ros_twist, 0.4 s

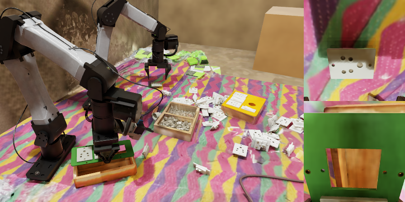R 189 -214 79, -8 6 -99, 41 -91 -9, 75. L 268 377 67, -1 -1 -100, 98 17 -1, 87. Camera 404 -706 542, -13 86 -49, 99 15 0

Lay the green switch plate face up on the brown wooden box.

right_twist: {linear: {x: -0.003, y: -0.001, z: -0.011}, angular: {x: 0.00, y: -0.01, z: 0.04}}
right_gripper: {position: 0.056}
left_twist: {linear: {x: 0.000, y: 0.000, z: 0.000}, angular: {x: 0.00, y: 0.00, z: 0.00}}
left_gripper: {position: 0.087}
